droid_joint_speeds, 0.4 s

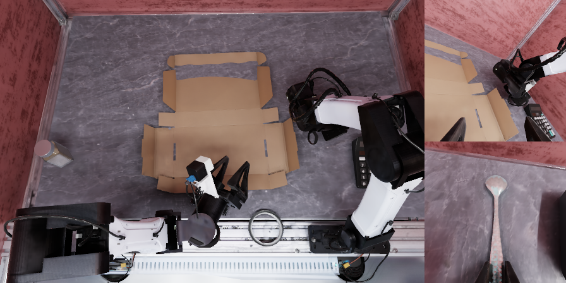R joints 17 117 58 -34 56 95, 335 -350 16, 22 -81 -55, -97 -26 -1, 15. L joints -85 91 18 67 -55 -40, 168 -5 158, 87 -49 -6, -37 -73 58, 60. Camera 19 38 786, 31 1 -95, 0 -100 -2

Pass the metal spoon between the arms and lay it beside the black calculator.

[0.02, -0.15, 0.06, -0.23, -0.05, 0.03, 0.41, 0.00, 0.00, 0.00, 0.00, 0.00, 0.00, 0.36]
